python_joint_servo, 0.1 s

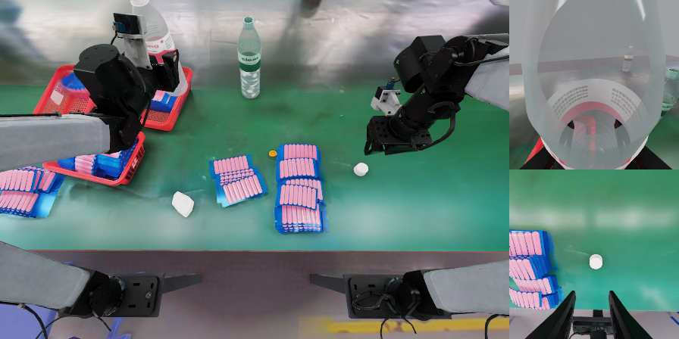R joints 4 97 75 -68 0 3, 305 -289 111, 1 1 -100, 1 -100 -1, 46. L joints -11 102 52 44 -1 0, 511 211 206, 98 -17 -12, -17 -98 -2, 57. Camera 58 -6 553, 41 1 -91, 0 -100 -1
right.servo_j([0.063, 1.690, 1.316, -1.184, -0.005, 0.055])
right.gripper.move(0.046)
left.servo_j([-0.199, 1.783, 0.907, 0.760, -0.025, 0.008])
left.gripper.move(0.057)

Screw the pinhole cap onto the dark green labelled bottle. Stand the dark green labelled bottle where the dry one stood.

right.servo_j([0.058, 1.729, 1.252, -1.118, 0.007, 0.005])
left.servo_j([-0.125, 1.750, 0.896, 0.741, -0.009, -0.008])
left.gripper.move(0.052)
